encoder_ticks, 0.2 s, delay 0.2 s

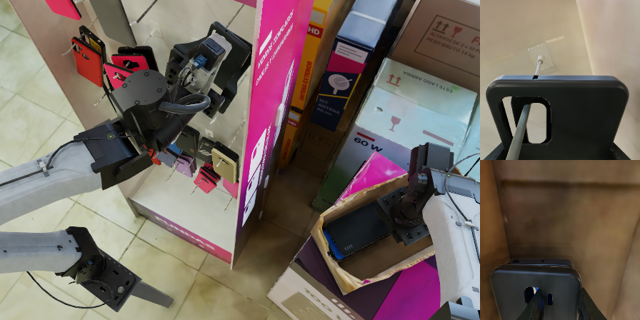R joints 17 124 101 -63 2 47, 419 -191 53, 8 -1 -100, -51 -86 -3, 32. L joints -21 69 51 16 -20 19, 402 220 339, 100 -1 -2, -2 -94 -33, 73. Camera 65 -33 809, 37 24 -90, 54 -84 0
2239,3460,3201,1331,2069,2588,32,1812,2830,2630,2231,1819,2261,73

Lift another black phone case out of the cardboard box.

2229,3454,3277,1251,2073,2578,28,1812,2830,2631,2231,1819,2261,85
